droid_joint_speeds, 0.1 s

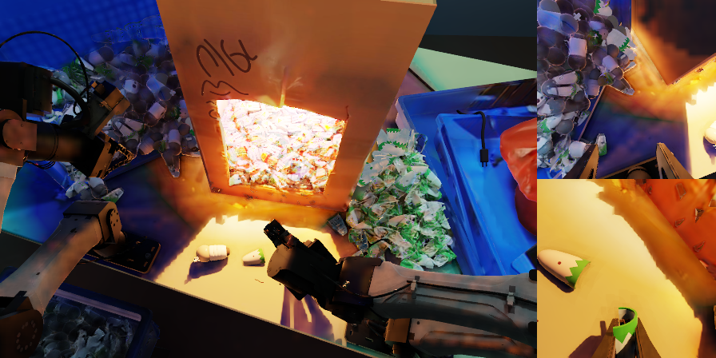R joints 86 66 23 -19 25 17, 87 -74 408, 45 40 -80, 83 -51 21, 15. L joints 15 33 54 -82 19 29, 130 289 575, 54 -19 -82, -33 -94 0, 52. Camera -131 -88 1107, 47 15 -87, 30 -95 0

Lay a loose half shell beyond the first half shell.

[0.02, 0.32, -0.13, 0.39, 0.03, 0.05, 1.00, 0.00, 0.00, 0.00, 0.00, 0.00, 0.00, 0.44]
